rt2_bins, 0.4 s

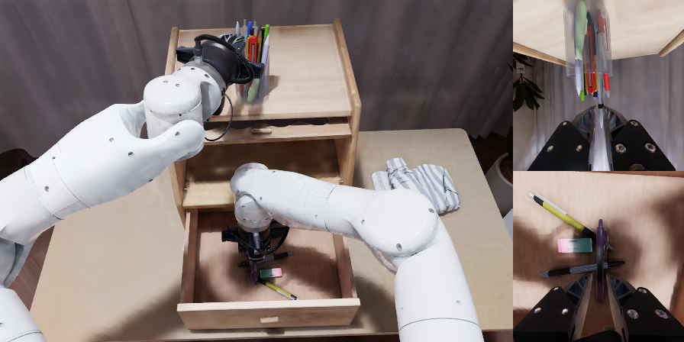R 444 27 45, -6 -1 -100, -8 100 0, 22. L 634 43 525, 94 -30 -18, 31 95 1, 7. Camera 9 -3 983, 58 2 -81, 0 -100 -3

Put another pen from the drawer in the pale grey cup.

0 128 128 125 128 128 128 186 136 128 121 128 142 127 255
